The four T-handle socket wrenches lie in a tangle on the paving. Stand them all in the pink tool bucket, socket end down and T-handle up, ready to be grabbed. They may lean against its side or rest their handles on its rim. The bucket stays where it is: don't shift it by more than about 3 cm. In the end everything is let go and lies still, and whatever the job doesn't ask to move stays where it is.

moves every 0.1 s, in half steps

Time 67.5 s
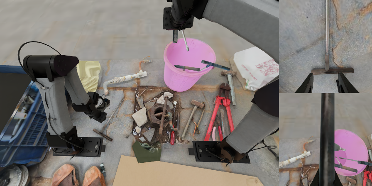C562 R537570374517562577599489487018 L430687304502600506588501452044

R509464505512508502490 L479516445483504510500
R509464505512508502490 L485512448483502508500
R509464505512508502490 L487512446483500506500
R509464505512508502490 L489512446483500506500
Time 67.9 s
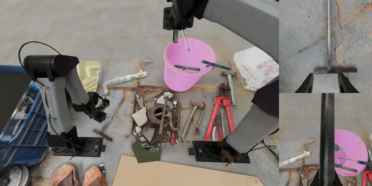C562 R537570374518561577598489487018 L429687305500600506587503451044

R507464505512508502490 L491512444483500504500
R505470505510506503490 L491512444483498504500
R502480502506504503490 L491512444483498504500
R500488500 L491512442481498504500
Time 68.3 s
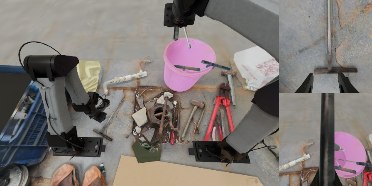C562 R538567374519558579598490484018 L429687305500600506587503451044

R500490500 L491512442481498504500
R500492500 L491512442481498504500
R500492500 L491512442481498504500
R500492500 L491512442481498504500
